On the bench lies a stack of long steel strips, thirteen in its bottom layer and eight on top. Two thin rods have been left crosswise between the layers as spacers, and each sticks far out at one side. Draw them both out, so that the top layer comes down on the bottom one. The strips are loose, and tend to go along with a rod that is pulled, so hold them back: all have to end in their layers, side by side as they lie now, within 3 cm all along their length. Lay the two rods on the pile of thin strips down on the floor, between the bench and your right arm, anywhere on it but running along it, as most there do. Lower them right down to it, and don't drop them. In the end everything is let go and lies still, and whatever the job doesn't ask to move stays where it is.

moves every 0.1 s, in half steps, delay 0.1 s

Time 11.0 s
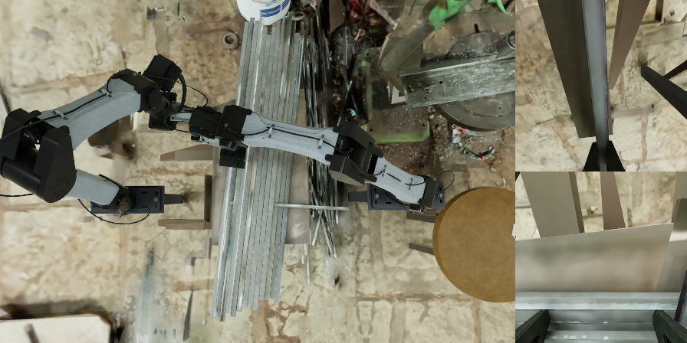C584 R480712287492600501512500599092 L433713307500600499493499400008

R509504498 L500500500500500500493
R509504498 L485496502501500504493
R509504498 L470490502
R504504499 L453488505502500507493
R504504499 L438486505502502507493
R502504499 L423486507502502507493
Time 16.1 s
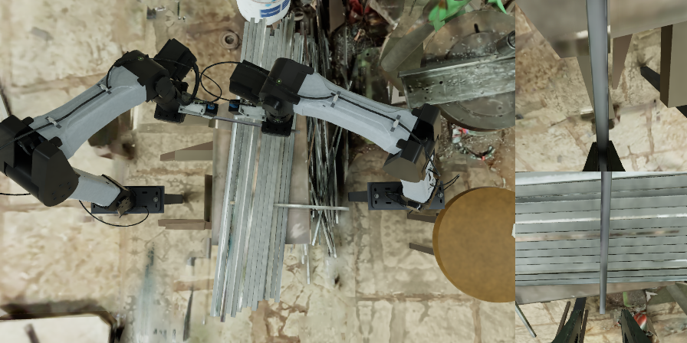C584 R510684296500600499516501599036 L444697309500600499483499401008

R500506500
R502536501500500500500
R502564501499502502500
R511580499
R516570496
R511548497500502500500
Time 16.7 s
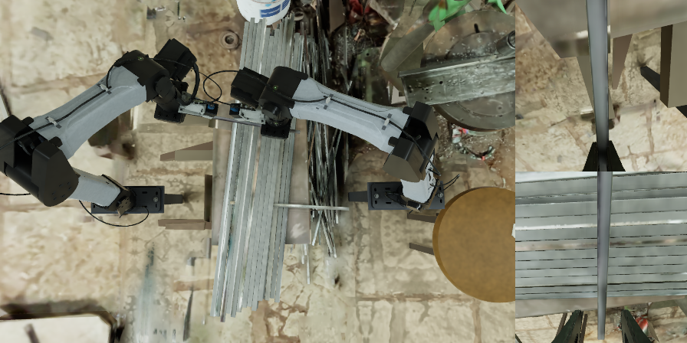C584 R509694297500600499516501599036 L444697309500600499483499401008

R511536497
R512522495
R509512496
R509508496500502500464
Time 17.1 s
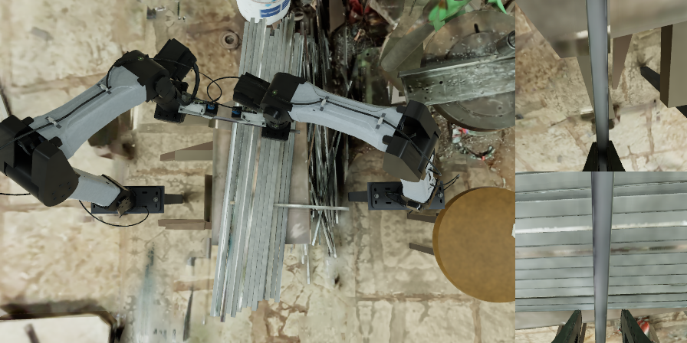C584 R509699297500600499517501599036 L444697309500600499483499401008

R509506496500502500464
R509504496500502500488
R509504496500502500493
R509504496500502500493
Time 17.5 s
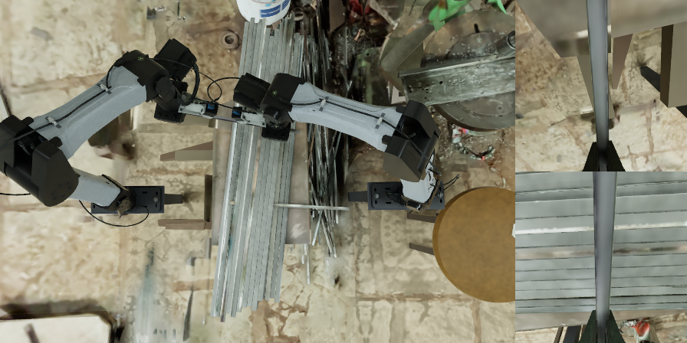C584 R509700297499600499517501599008 L444697309500600499484499401008

R510500495498502499493
R509498496
R507496498
R506498500
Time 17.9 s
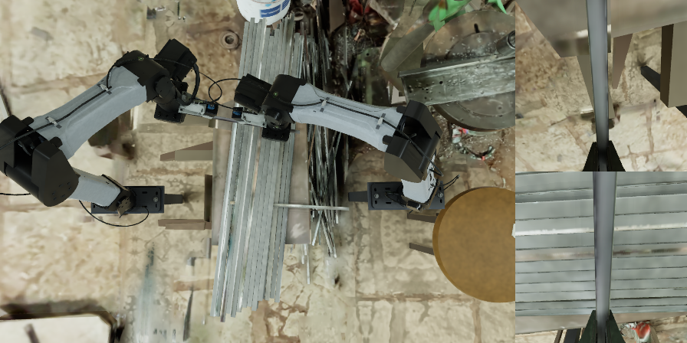C584 R509701297498600499517501599008 L444697309500600499484499401008

R504498499
R504498501
hold
hold
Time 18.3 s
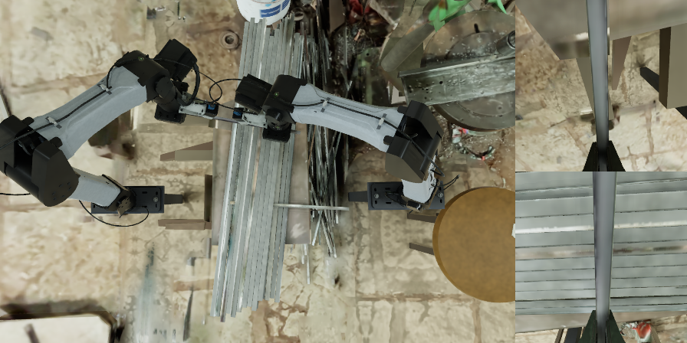C584 R510701296498600499517501599008 L444697308500600499483499401008

L498500501501502502529
L498500501501502502529
R497496503 L498500501501500502519
R487494501
R488494499
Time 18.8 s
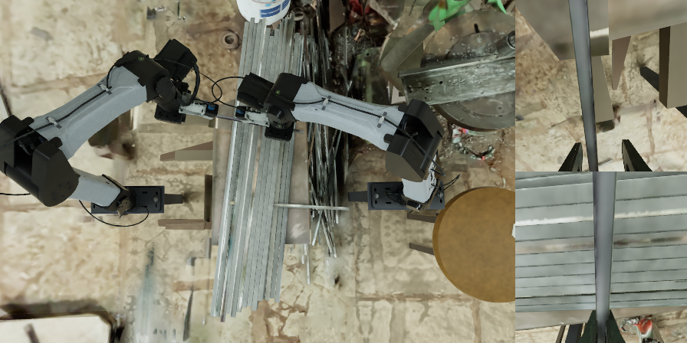C584 R512701297500600499519501598008 L444697308501600499483499402035

R488494499 L497500503
R519492493 L502468507512498495511
R551488488501502502493 L505436510520498487511
R591486489502514501493 L517410499525500484516
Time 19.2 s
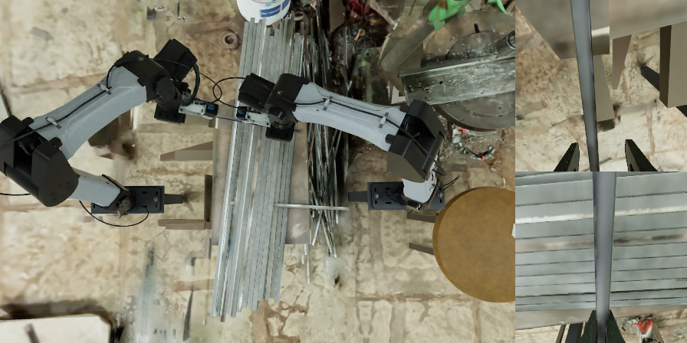C584 R514701296500600499519501598008 L444696309501600500483500402043

R612488501500528500493 L526398489523498484511
R622496523500554500493 L539410472515498490514
R620502537498576499493 L547426461506496493509
R619508543499590498493 L555442453501494496511
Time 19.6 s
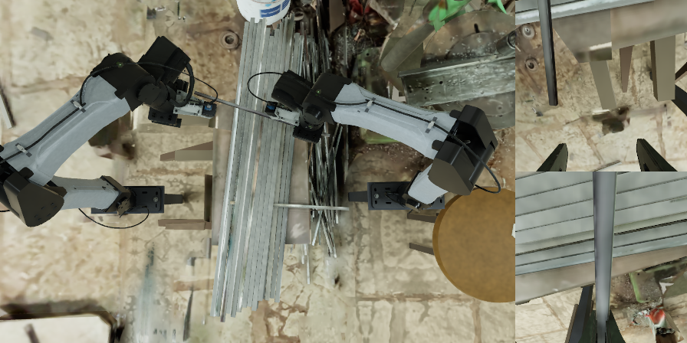C584 R532697297499600499536501593008 L448682306507599509481511402062

R614510544499596498493 L562450451501492496508
R614510544499598498493 L569464449499490496509
R614510544499598498493 L571478450497488497505
R611536542498598499493 L571492450494486500506
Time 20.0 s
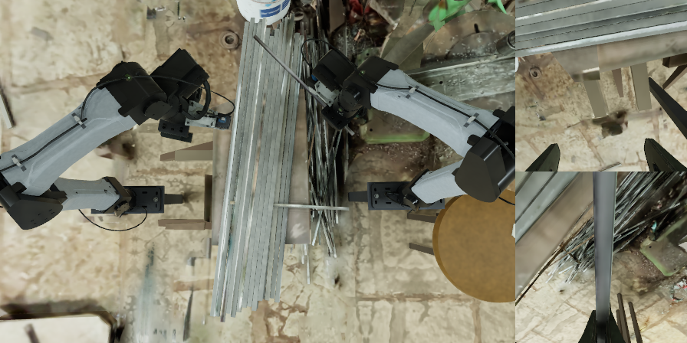C584 R552697304500600499576501564008 L459673297509599509479511403075

R605562539498596499493 L571500448491486502500
R580612519495576496493 L573502448491484502506
R552644500493556496493 L574500446489486501505
R533670487489540495493 L574500444490486499506
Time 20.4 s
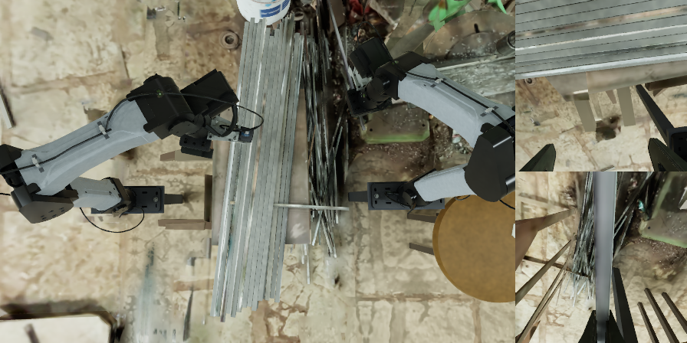C584 R566707313497600504597502523008 L471672288509599506481508402082

R533682474485534494493 L575500443490486499500
R531680473485526494493 L575500441488486499506
R527678470485520494493 L575502441487488501505
R523678469486512492493 L560504451487488501500
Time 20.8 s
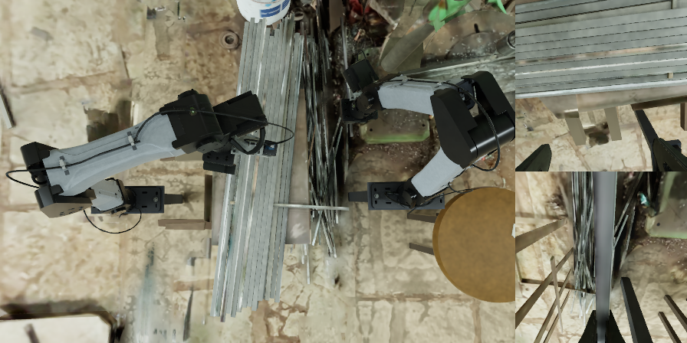C584 R568735314497600504600503507008 L483671280509600503484505401089

R522678467488508492493 L545504461489490501500
R520678466487504494493 L524504476494492500500
R519676470489502495493 L515504484496494501500
R511672482493502496493 L508506488496496501500
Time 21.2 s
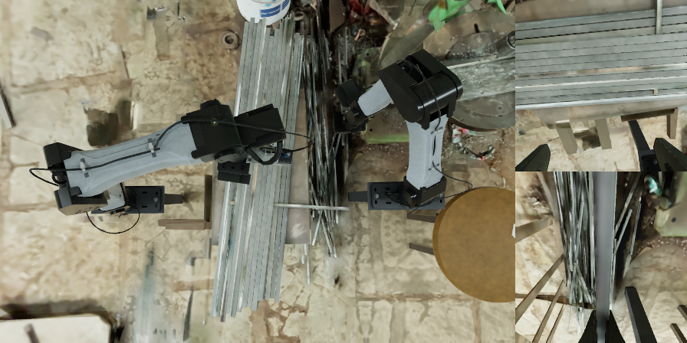C584 R570764312499600501600501504008 L489671275509600500486502401090

R510670488495502496493 L507506490
R503666490494502500493 L505506491
R498660493493502504493 L503506490
R484646504495502511493 L505506491
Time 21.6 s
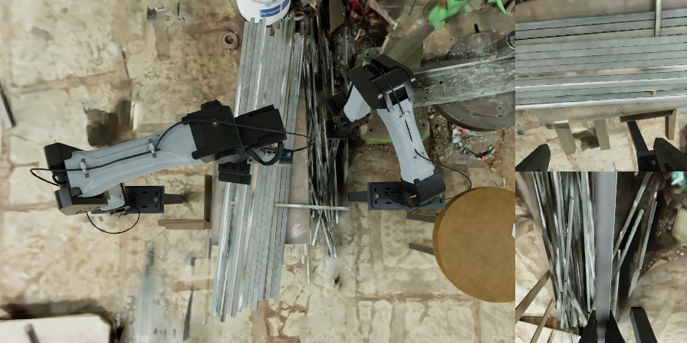C584 R569792313499600501600501503008 L489672275509600500487501401090

R474634511496502515493 L504504493
R473606507495502517493 L503502497
R478584498494500515493
R492554483491500508493
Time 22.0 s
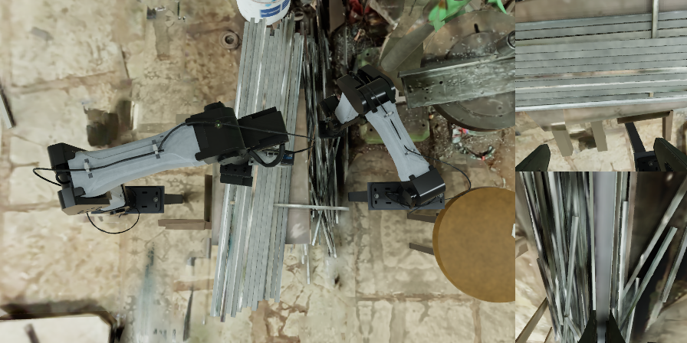C584 R564811319492600502600508503008 L490672274508600499488500401090

R503536474491500504493
R511524468491500502493
R514522467492500500493
R517524463490500499493
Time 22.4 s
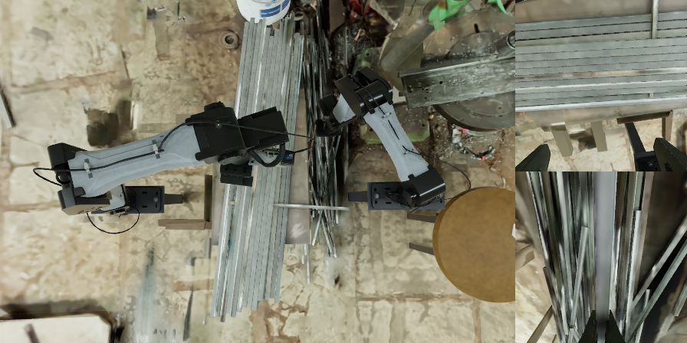C584 R561813320488599503599512503008 L490672274509600499488500401090

R519524464490500499493
R515518471492500500493
R509510482
R501502496
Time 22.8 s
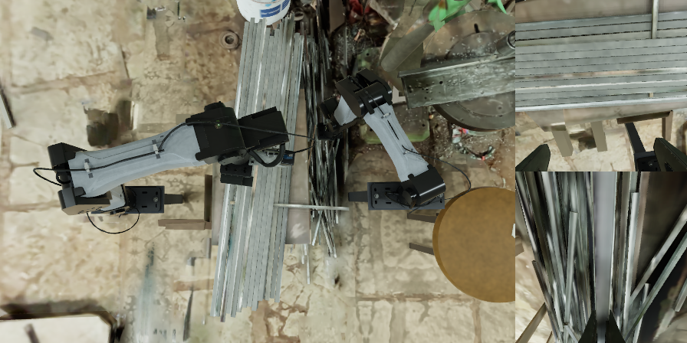C584 R564816316489599499599511502008 L490672274508600499488500401090

hold
hold
hold
R496530499502500501493
R492558498501502502493
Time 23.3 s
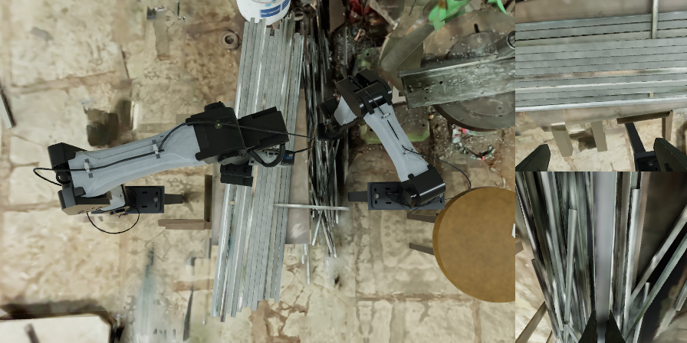C584 R563817316488599499599512502008 L490672274508600499488500401090

R496578491
R498580487
R495562494
R493546502
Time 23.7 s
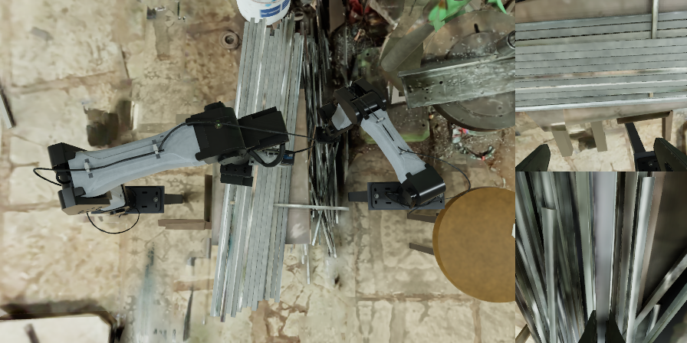C584 R564829315488599499599512502008 L490672274508600499488500401090

R492526506
R492516506
R493508502
R494506500
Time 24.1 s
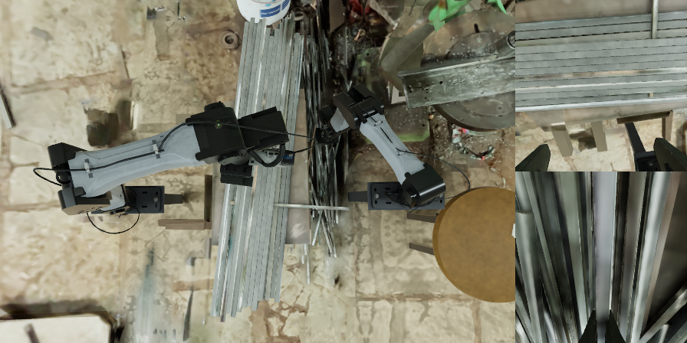C584 R563834316487599499599513502008 L490672274508600499488500401090

R495504496500502500514
R497504497500502500513
R499504496498502499510
R502506492
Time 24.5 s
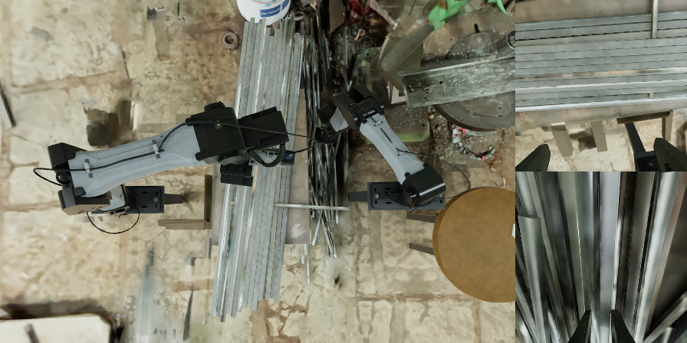C584 R562834316486599499599514502019 L490672274508600499488500401090

R494490507502502499500
R491476518504502499500
R493456517
R490436520
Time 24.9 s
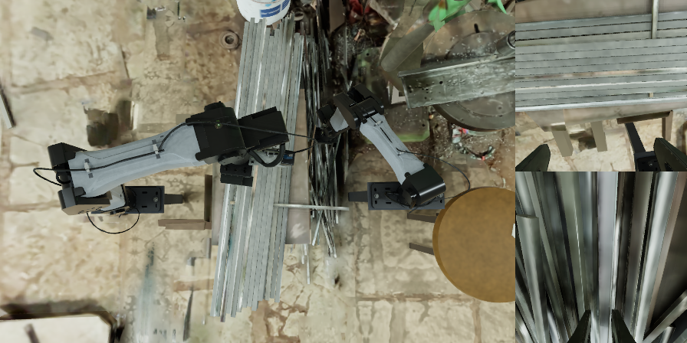C584 R563834315486599498599514501020 L490672274508600499488500401090

R490402526506502500500
R488378536510502501500
R505356526510500493500
R522348509509498484500
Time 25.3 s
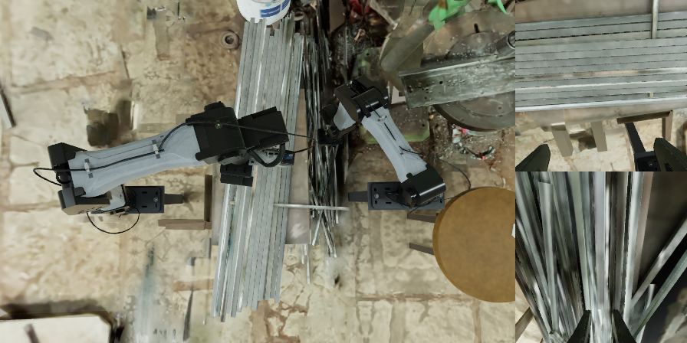C584 R565821312488599496599512500020 L490672274508600499488500401090

R535340495507496481500
R538338490507496481500
R522328504508492486500
R509318519511490491500
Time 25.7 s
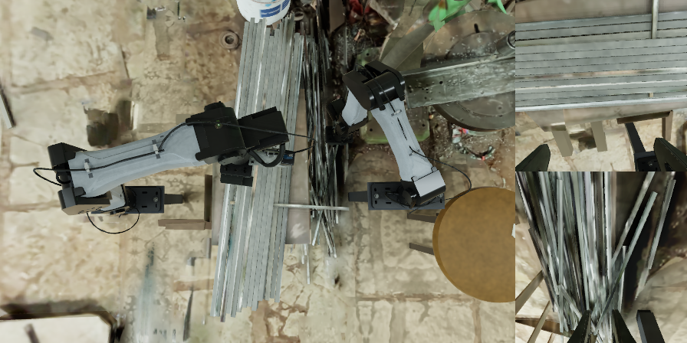C584 R571796308497600495600503500020 L490672274508600499488500401090

R496314528511488497500
R492312527511486499500
R494316521510484501500
R495318517510484501500
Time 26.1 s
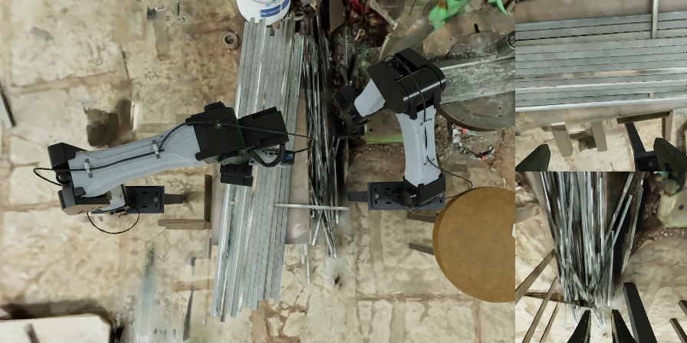C584 R572766308501600494600500504020 L490672274508600499488500401090

R493318519512484503500
R493320517512484503500
R494320515512484503500
R492320521513484504500
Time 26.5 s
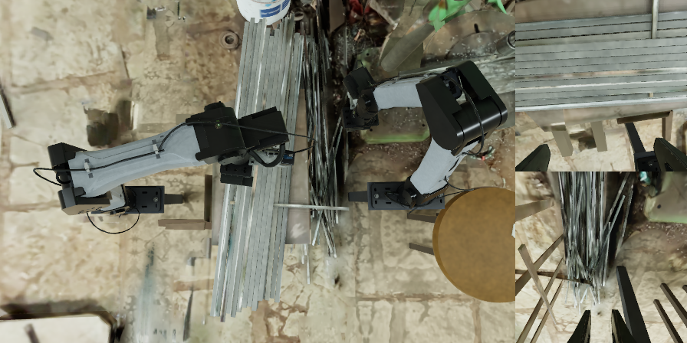C584 R573737307502600492600499509020 L490672274508600499488500401090

R482320518517476505500
R480320505517468507500
R472352454515444506500
R464380415514424508500
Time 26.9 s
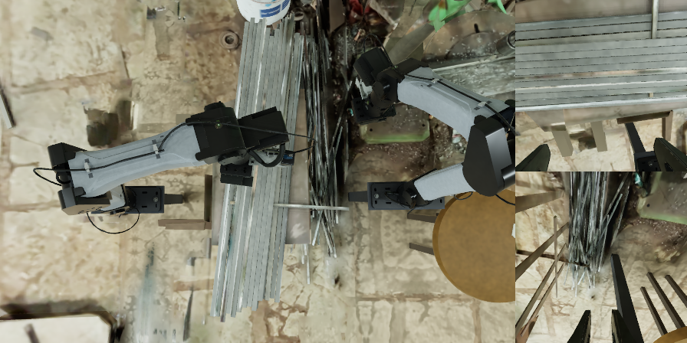C584 R572708305502600493598499520020 L490672274508600499488500401090

R461424376510408507500
R463460360508402507500
R470486345503400503500
R473496340502400501500
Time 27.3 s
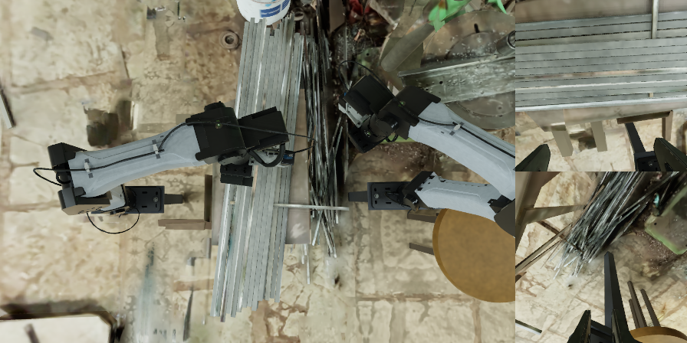C584 R564695285500600498577501564020 L490672274508600499488500401090

R465502348505410512505
R459510353505418520505
R452520365504432530510 L516518494
R444528376500444537508 L535536487
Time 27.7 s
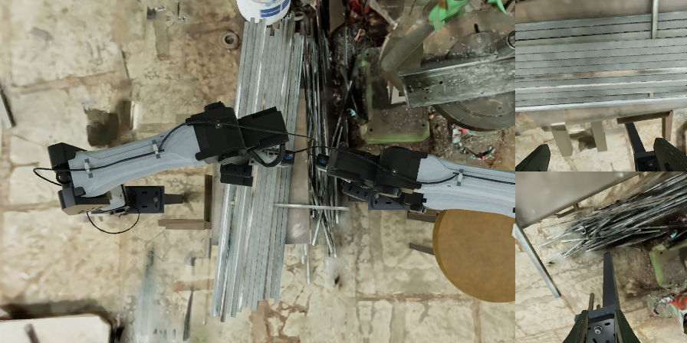C584 R556696259493600500531503595026 L490672274508600499488500401090

R458526407499462531507 L557560477
R476522433498476522500 L569574470
R493512467499490512500 L572576469
R504508487 L572574469
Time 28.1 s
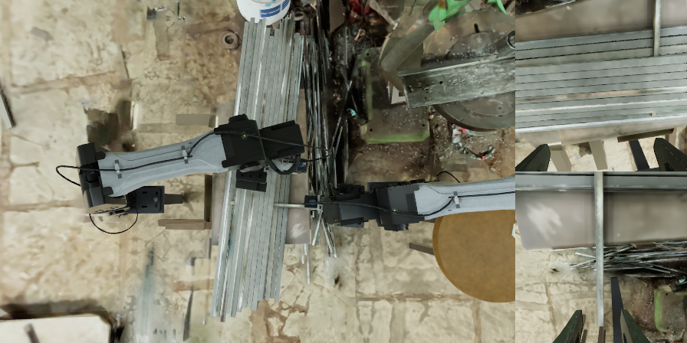C584 R547700243476597495506506600035 L499682271508600498486499401090

R507504498 L571566471504494495500
R505502497 L570564473504494493500
R505502497 L556552479504494495500
R504502499 L544542484506494495500
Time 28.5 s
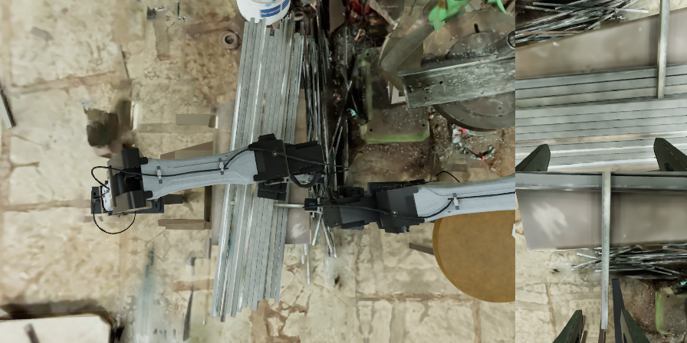C584 R547701242476597495505507600035 L511694266509600499486500401090

L528524491503494497500
L516508494503496497500
L509500498
L509498498
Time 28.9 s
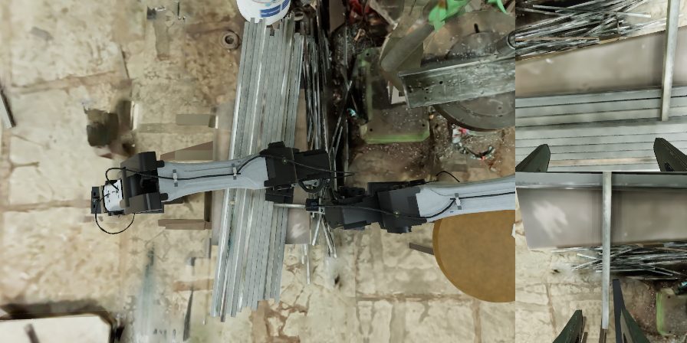C584 R548701242475597495505507600035 L514699265510600500487501401090

L507500498
L507500498
L505500497
hold
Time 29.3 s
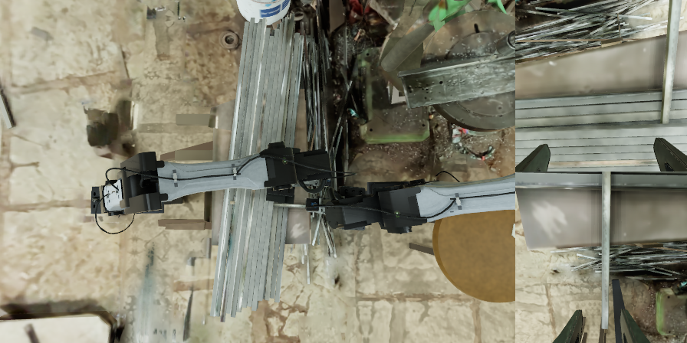C584 R548701242475597495505507600035 L515699265511599500488502401090

hold
hold
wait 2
R508524500503500484500 L495524494498500506500
R515550500506500471500 L492550491498500514500
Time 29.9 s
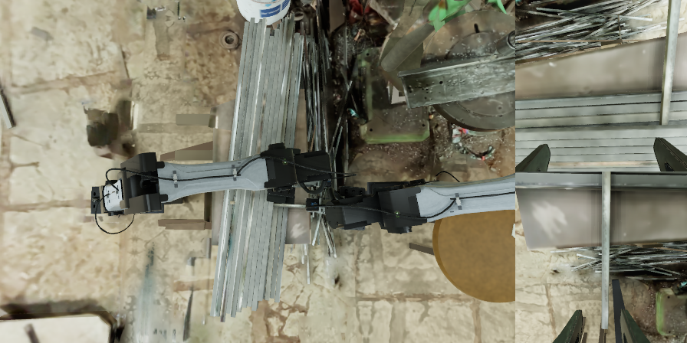C584 R548701242475597495505506600035 L515699265511599501488502401090

R519564499507500462500 L489566488497502518500
R515558500506500464500 L486570490496502520500
R506538500505500476500 L490548493498502514500
R496522499503500484500 L493530496499500510500
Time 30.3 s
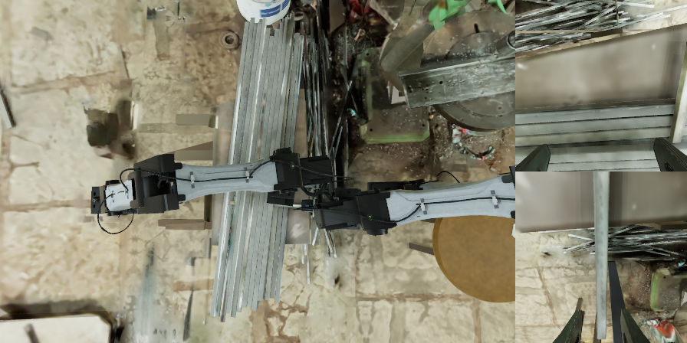C584 R553711243496600499506501600035 L514708263503600500488500401090

R488508497 L495514496
R484502497 L497508497
R482496497 L497504497
R484494497 L496504499
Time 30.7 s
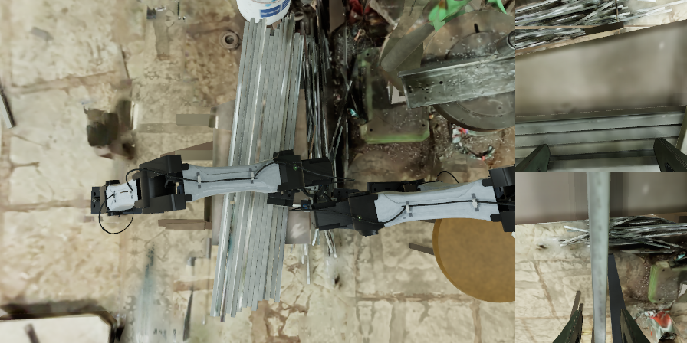C584 R554714243501600500506500600035 L514711263501600499488500401090

R486494498 L496504499
R486494498 L496504499
R486494498 L496504499
R488496499
R492496498
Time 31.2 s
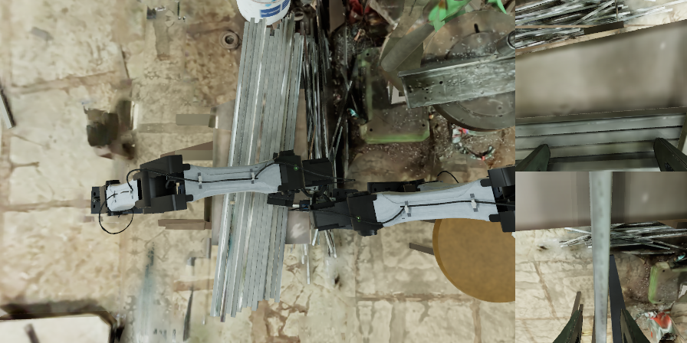C584 R553714242501600500506500600035 L513711262500600499488499401090

R496498499
hold
hold
hold
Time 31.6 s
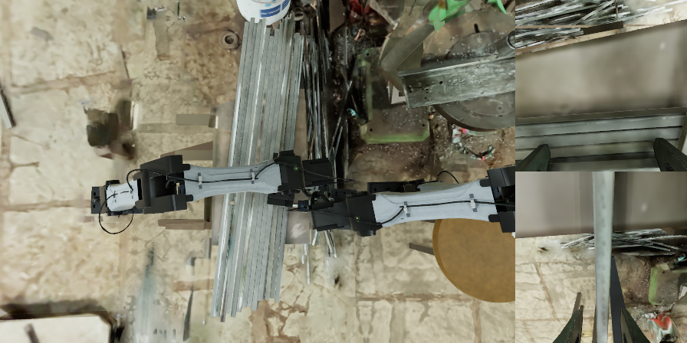C584 R552713242500600500506500600035 L513711262500600499488499401090

hold
R500500500501500498481 L487500501498500506500
R500500500501500498481 L476500497499500512500
R500500500500500500475 L482500499498500508500
R502500501500500500483 L485502500498502506500
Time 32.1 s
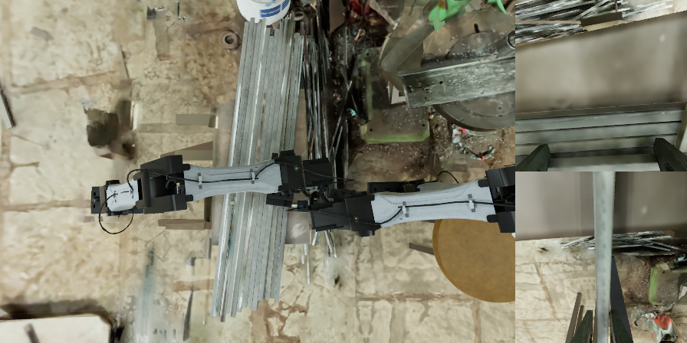C584 R551713242501600500506500600012 L512711262498600499488499401090

R502500501500500500493 L485504500498502506500
R502500501500500500493 L486504498498502506500
R502500501500500500493 L486504498498502506500
R516496494499502498493 L488504499
R529492487499502496493 L492504500499502504500
R545490480500504494493 L496504501
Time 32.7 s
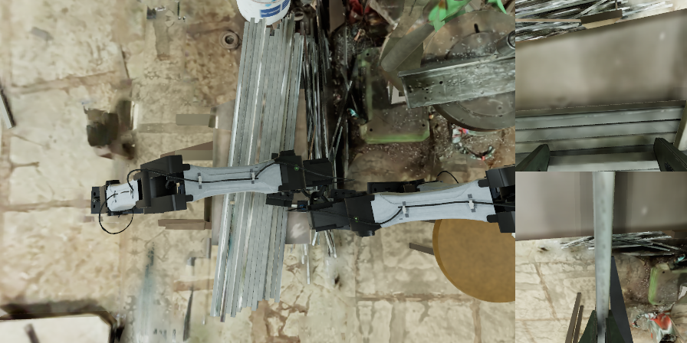C584 R551713242501600500506500600008 L512711262497600499489499401090

R561488476500506494493 L499506502500502500500
R572492473498508493493 L499508502
R581498471498508493493 L499510504502502499500
R586504471498510493493 L501510504
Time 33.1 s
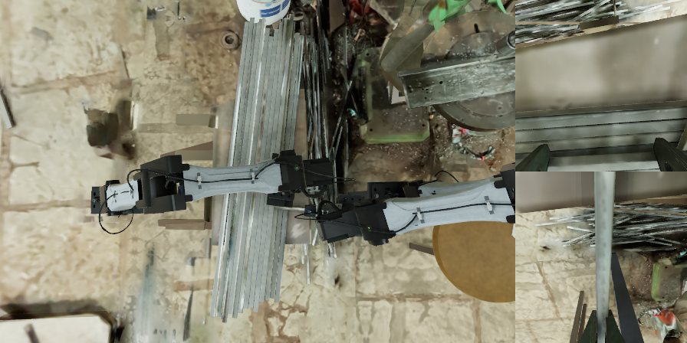C584 R557711238500600501509499600008 L513710262499600498489498401090

R589506472496510491493 L500510506502502499500
R587508471496512491493 L498510506
R587508473496514491493 L500510506502502499500
R587510473497514489493 L500510506
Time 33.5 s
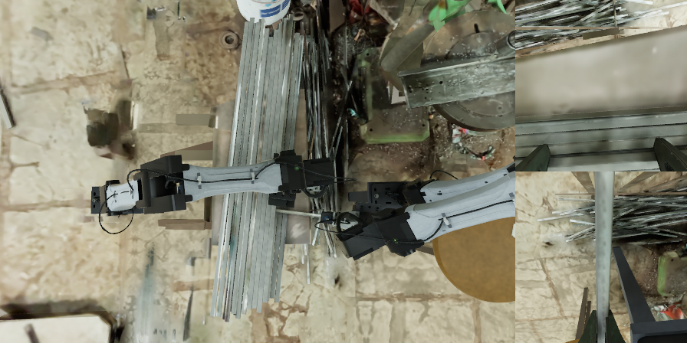C584 R567710233499600501512499599008 L514710262501600498489498401090

R586510475497516489493 L502510507502502499500
R584510476499518489493 L502510507
R584512476499518489493 L504510507503502497500
R579512479499520489493 L508510507504502495500
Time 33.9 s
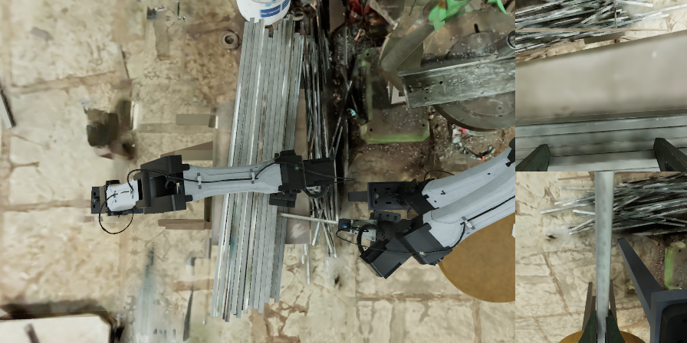C584 R577710228499600500515500599008 L515710262502600498489498401090

R578512481501522490493 L510510507504502495500
R570504487500524492493 L512472508503502488500
R560498494502524492493 L519434507506502481500
R539488503504522495493 L515384506504502478500
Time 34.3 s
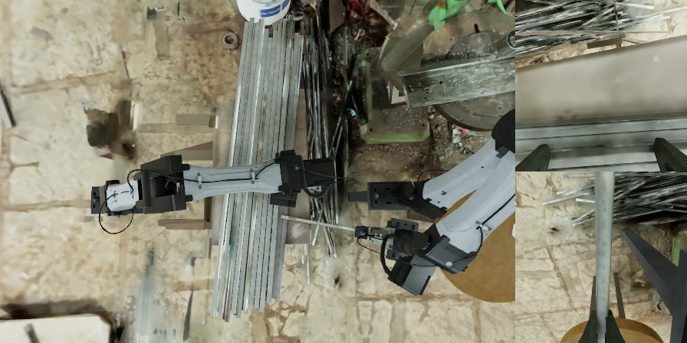C584 R587710223500600499519501598008 L516710262503600499488499401090

R522480504503520497493 L510334507504502478500
R506472502500516500493 L488318497502504465500
R497464495497512503493 L467328486502504451500
R465462505497528503493 L416388467496506451500
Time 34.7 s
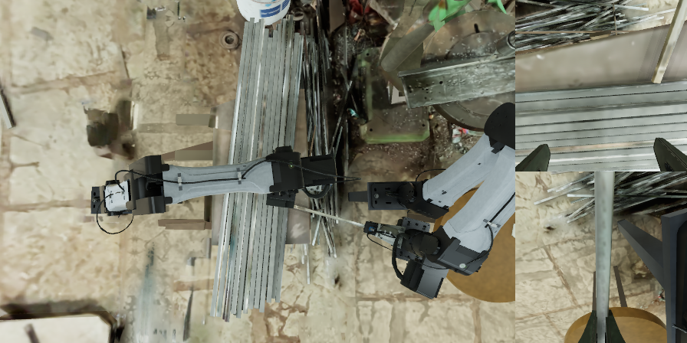C584 R591707224502600502527498596008 L512694262507600500488501401090

R437462515499546504493 L388446455493510452500
R407466548499566504493 L369490441488512457500
R390472577499570504493 L365502436487514459500
R386476600501570502493 L369498435486514456500
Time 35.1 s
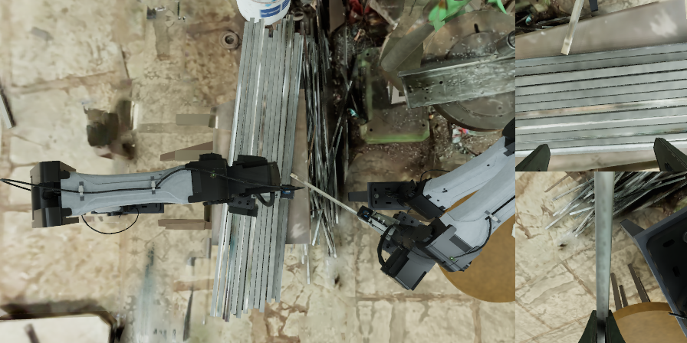C584 R580701229501600499559500581008 L494686256532595498485503401090

R387478609502564501493 L373496436486514454500
R408482625502556501493 L377498437484512454500
R426486639502552501493 L377502437484512454500
R467492649503538503493 L393502444485510458500
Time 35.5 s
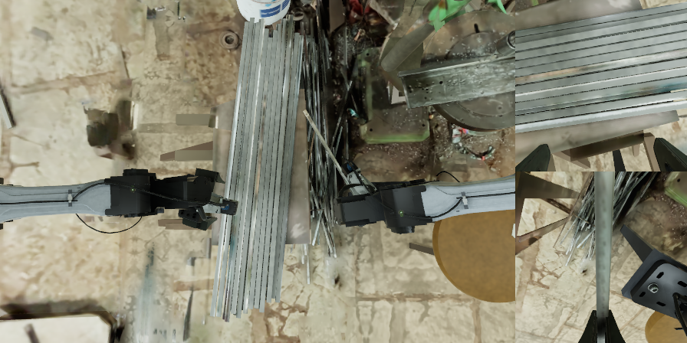C584 R563698248503600499590498543008 L470688247552585491479502402090

R497498655503526503493 L410502451484508460500
R523502657503516503493 L443502467487504473500
R529504658504508501493 L467504478490502485500
R533506659504506501493 L491500487492500491500
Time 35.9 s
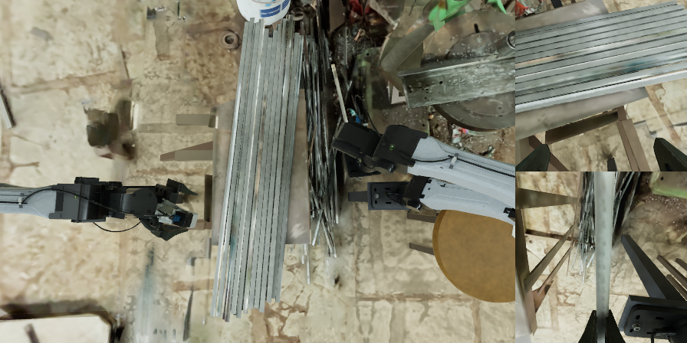C584 R563698274502600497599499515008 L455688240567573484474502403090

R535508660504504501493 L496502493493498494500
R537534652504504499493 L501502496495498494500
R536560642502504499493 L501502496495498494500
R529606596 L501502496
